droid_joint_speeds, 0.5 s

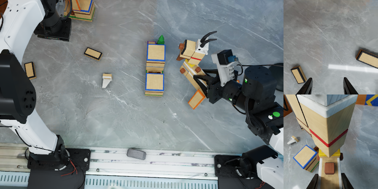R joints 22 52 24 -2 -19 3, 259 -136 146, 63 61 -47, 60 -77 -19, 32. L joints 0 106 90 -63 -9 3, 391 333 120, 19 16 -97, -2 -99 -16, 48. Camera -30 42 792, 32 0 -95, 4 -100 1

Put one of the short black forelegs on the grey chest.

[0.10, 0.05, 0.08, -0.05, -0.07, -0.04, 1.00, 0.39, 0.19, 0.16, -0.28, 0.09, 0.05, 0.49]
